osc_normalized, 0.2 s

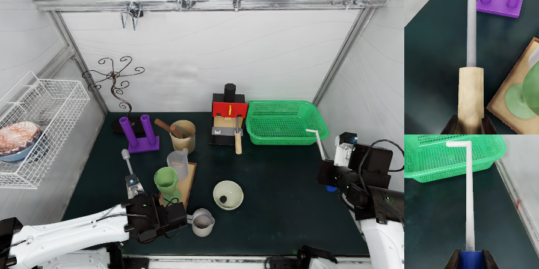R 243 -362 260, 72 -18 -67, -24 -97 0, 22. L 171 223 162, 65 38 -66, 45 -89 -7, 22. Camera -78 14 792, 65 1 -76, 1 -100 -1

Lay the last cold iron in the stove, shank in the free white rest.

[0.000, 0.000, 0.000, 0.000, 0.000, 0.000, 1.00, 0.033, -0.203, 0.184, 0.119, -0.053, -0.233, 1.00]
